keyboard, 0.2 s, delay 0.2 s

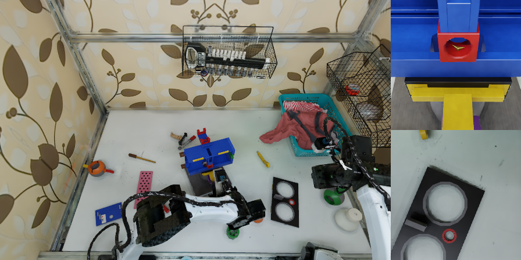R 385 678 353, -7 88 46, 99 1 12, 5. L 63 790 384, -27 40 88, 95 0 30, 17. Camera 893, -1 78 63, 100 2 0

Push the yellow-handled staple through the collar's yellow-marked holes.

L> a5 f1 s2 e4 x17
